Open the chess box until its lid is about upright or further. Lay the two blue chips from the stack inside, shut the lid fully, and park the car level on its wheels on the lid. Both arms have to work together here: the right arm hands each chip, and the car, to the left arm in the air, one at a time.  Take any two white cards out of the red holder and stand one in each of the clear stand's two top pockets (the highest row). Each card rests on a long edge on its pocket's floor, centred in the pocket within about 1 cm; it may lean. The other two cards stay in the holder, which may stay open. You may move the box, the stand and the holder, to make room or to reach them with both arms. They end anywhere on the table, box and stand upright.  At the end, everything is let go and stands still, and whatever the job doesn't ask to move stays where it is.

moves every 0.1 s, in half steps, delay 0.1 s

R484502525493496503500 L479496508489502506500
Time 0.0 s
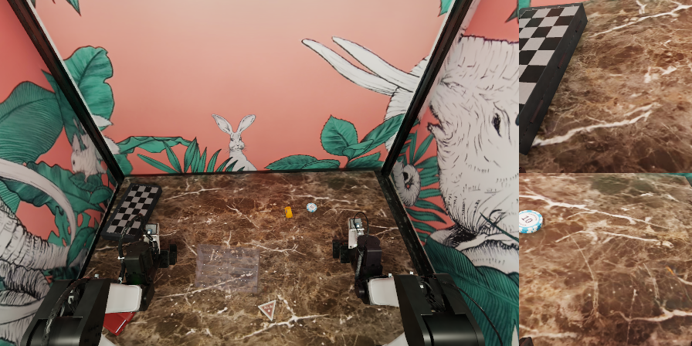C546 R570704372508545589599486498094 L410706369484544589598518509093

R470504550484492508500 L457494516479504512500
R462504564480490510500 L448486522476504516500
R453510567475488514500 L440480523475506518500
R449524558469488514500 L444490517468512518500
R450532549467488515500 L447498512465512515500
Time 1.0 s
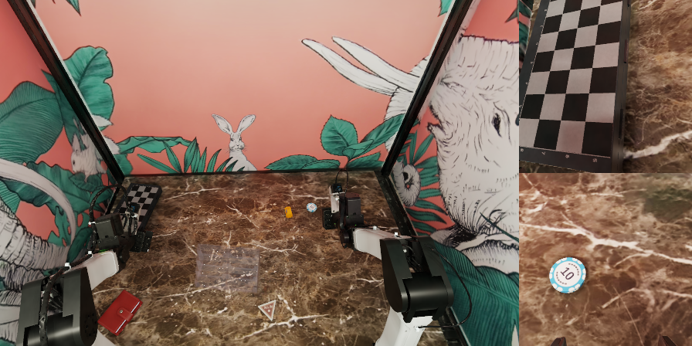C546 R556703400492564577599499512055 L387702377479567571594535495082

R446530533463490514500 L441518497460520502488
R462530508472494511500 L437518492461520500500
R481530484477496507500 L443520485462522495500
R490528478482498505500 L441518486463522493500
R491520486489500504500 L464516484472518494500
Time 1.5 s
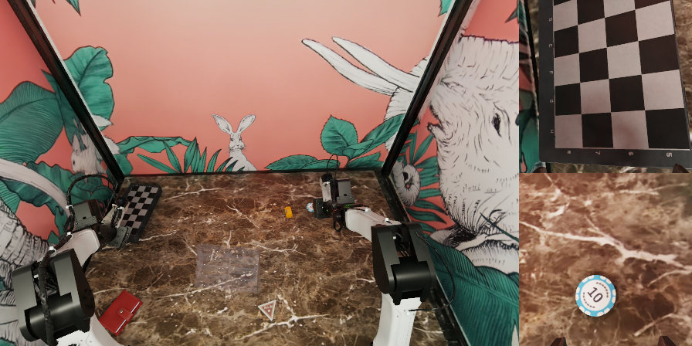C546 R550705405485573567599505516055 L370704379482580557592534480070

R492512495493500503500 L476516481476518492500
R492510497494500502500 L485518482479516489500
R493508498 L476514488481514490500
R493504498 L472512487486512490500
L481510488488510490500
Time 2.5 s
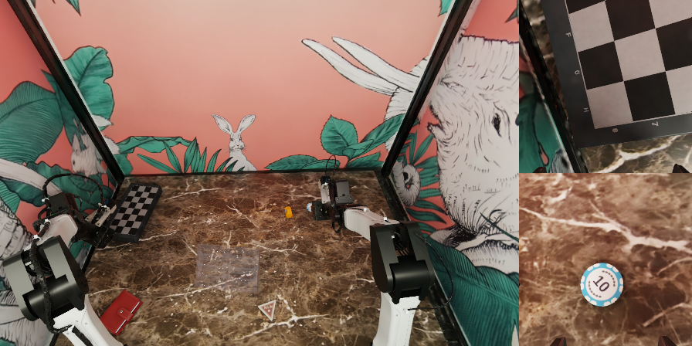C546 R549707404485575564599507515055 L360706377491590543590526465070

L495506491495504491500
L500504494497504493500
L502504495497504493500
L503502497500502494500
L502500499
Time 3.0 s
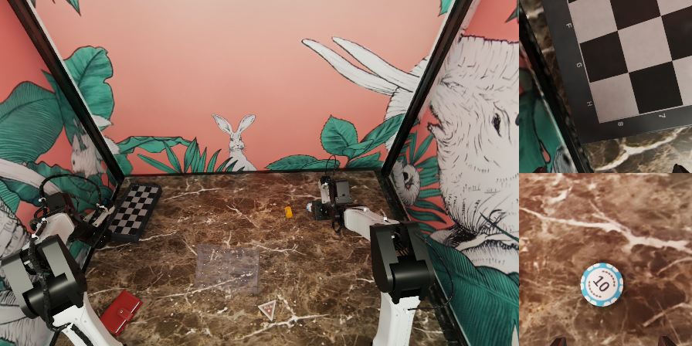C546 R549707404485575564599507515055 L359707376493591542590524464070

hold
hold
hold
hold
hold
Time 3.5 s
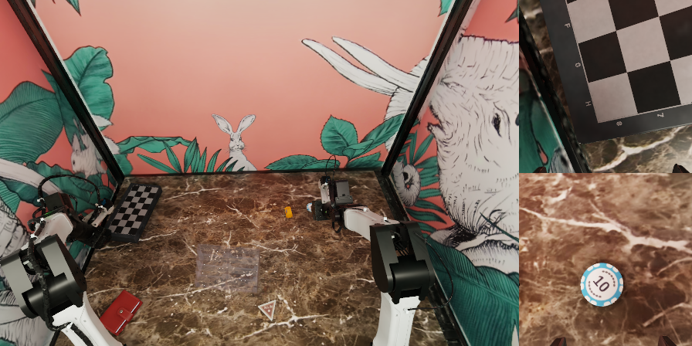C546 R549707404485575564599507515055 L359707376495591542591522463070

hold
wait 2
L500528506
L501558513
L508570521501498502500
L519572523
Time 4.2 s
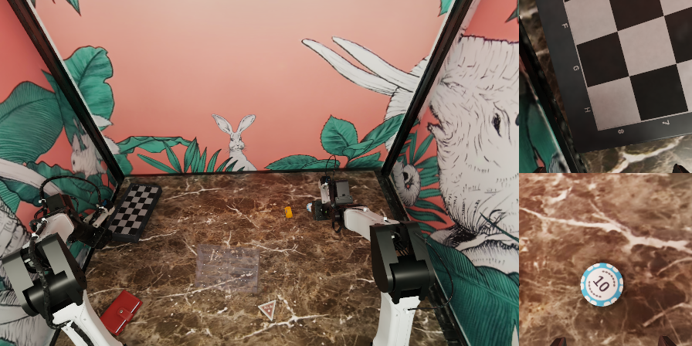C546 R549707404485575564599507515055 L358713377496591541591521463070

L538544526501488502500
L555520533501480504500
L564506533501474504500
L572502531501470502500
L569496529501466502500
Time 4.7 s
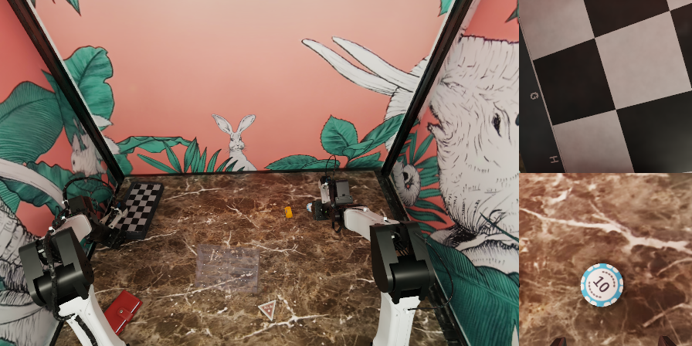C546 R549707404484575565599507515055 L368720382493592540593520469070

L563492532503464503500
L563492532503462503500
L560492535504462505500
L557492536504462505500
L552492542504462505500
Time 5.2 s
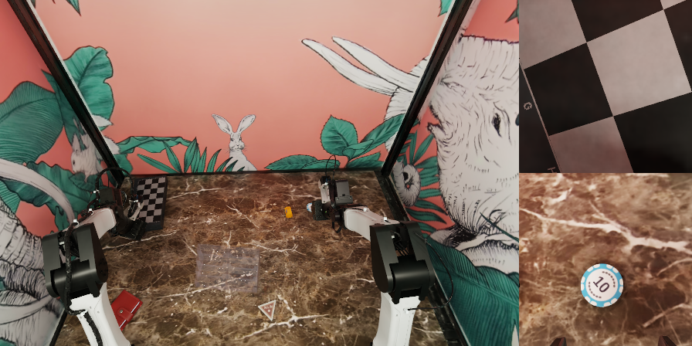C546 R549707404484575565599507515055 L382719388487592537597520485070

L548494548504462505500
L543496546503464503500
L529498532501470504500
L523498521501472504500
L517498517500474504500
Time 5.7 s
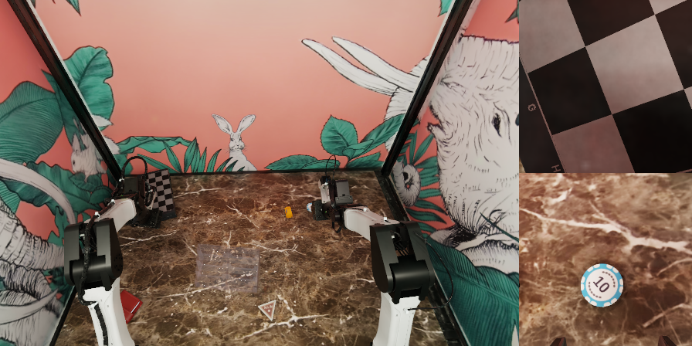C546 R549707404484575565599507515055 L392719397482592536598520499070

L516498520500478506500
L516498520502480506500
L515498516502484506500
L510498509502486506500
L503498501502490506500
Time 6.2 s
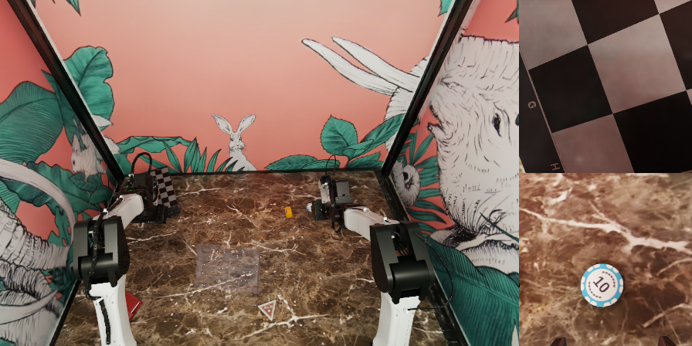C546 R549707404484575565599507515055 L395719400479592534598520507070

L497496493502492506500
L493494488502492506500
L492494486500492506500
L494490489502494506500
L495488493503494507500
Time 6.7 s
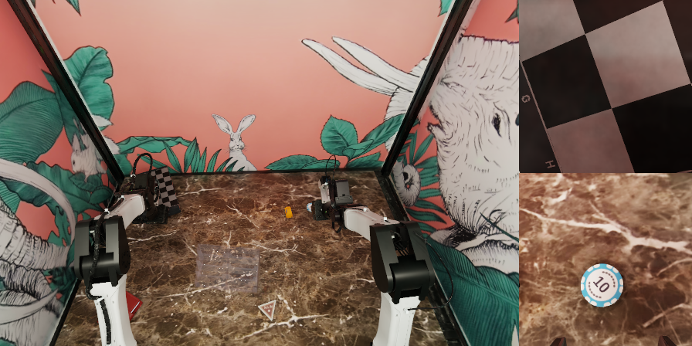C546 R549707404484575565599507515055 L395720399479592533598520508070

L497488493503494507500
L497488493503494507500
L495486493503494507500
L493488492502494506500
L496488495502496506500
L499488498
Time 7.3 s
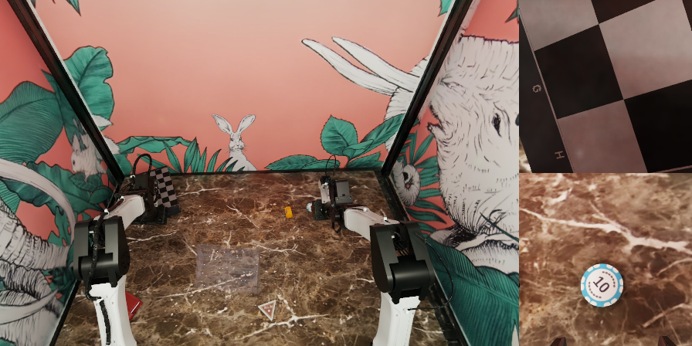C546 R549707404484575565599507515055 L394719398476591532597522511070

L501490504
L504490505
L505492507
L502492506
L502496506
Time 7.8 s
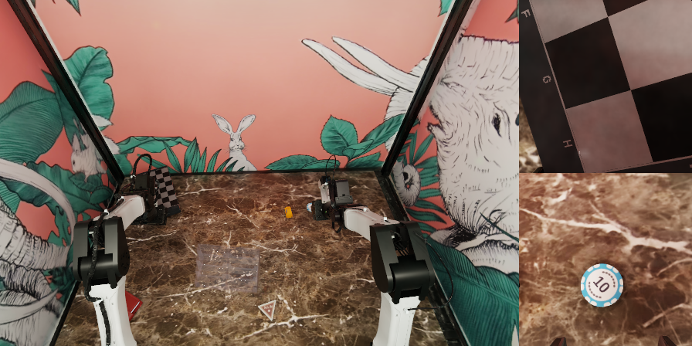C546 R549707404484575565599507515055 L394718398474591533597523511070

L501498504
L501498504
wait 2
L495488481504504499500
L489476459506508498500
L489476455514518497500
L488482468523528498500
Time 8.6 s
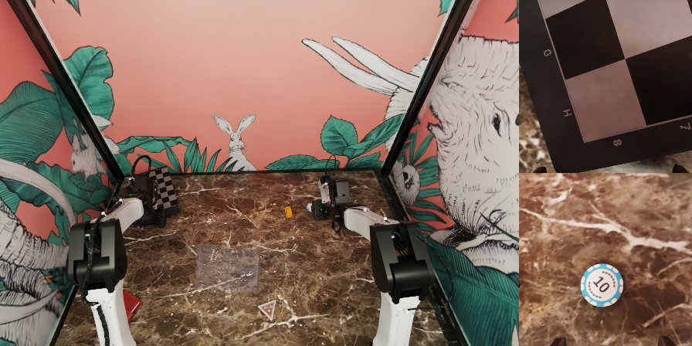C546 R549707404484575565599507515055 L395716392476590535597522509070

L487496482530534499500
L492506490532538501500
L499506498536542499485
L501498504540544500485
L500490506542544499492
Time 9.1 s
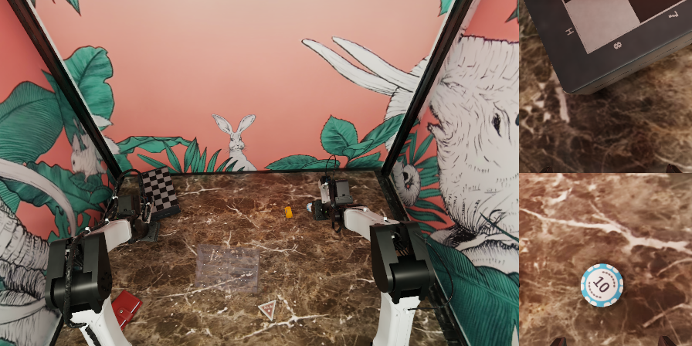C546 R549707404484575565599507515055 L393718384486584552598519494056

L500486506543546501500
L504486505543546501500
L507488502543546501500
L511490507543546501500
L512490510543546501500
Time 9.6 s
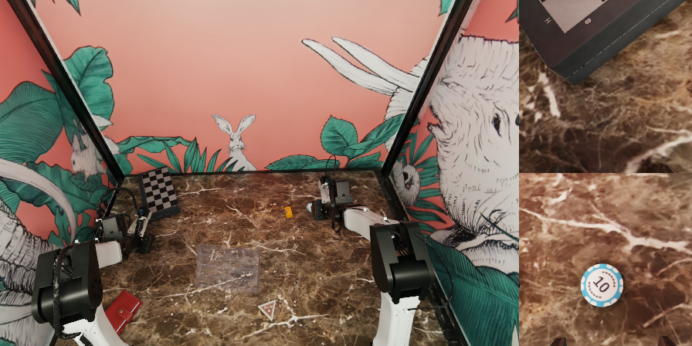C546 R549707404484575565599507515055 L393719381502571570595520477056

L512492521533536502500
L514502525522524502500
L515516522511516500500
L515526516504512499500
L513528517502508499500
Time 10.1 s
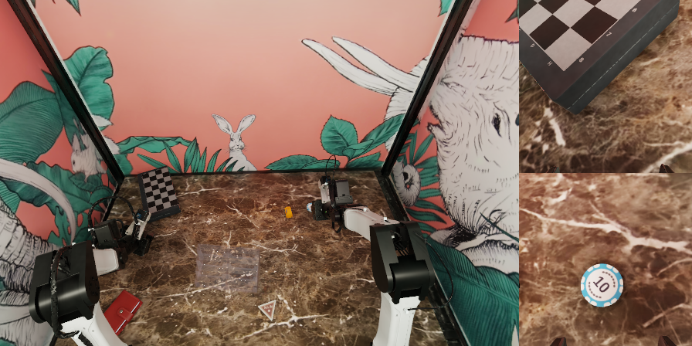C546 R549707404484575565599507515055 L394716384510561579592525469056

L512526519500508500500
L510522520500508500500
L506518515
L502516510
L504520505
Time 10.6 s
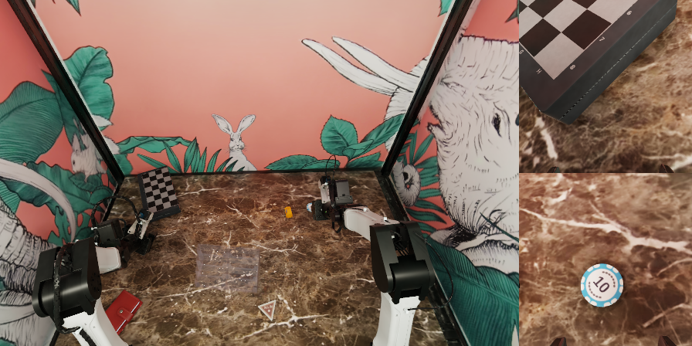C546 R549707404484575565599507515055 L395717386511560579591525468056

L504520505
L504520505
L504516505
L503506503
L503504501
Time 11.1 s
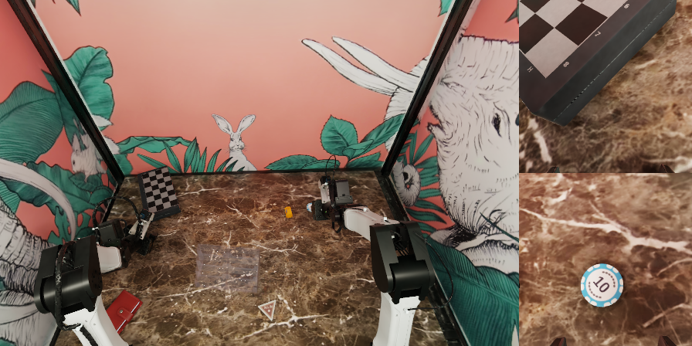C546 R549707404484575565599507515055 L395719387512560579591525467056

L502504499
L501504497
L499504498
L499504498
L499504498
L499504498
L499504498
L499504498
L499504496
L495502521
L492502546
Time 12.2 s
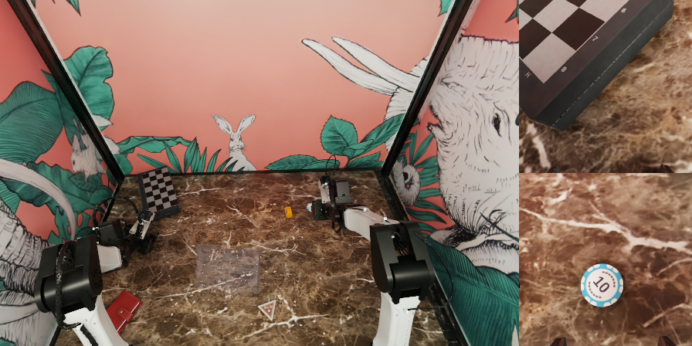C546 R549707404484575565599507515055 L395719388513560579591525466056

L489502566
L490502568
L491502566
L489502566
L495504543497496499494
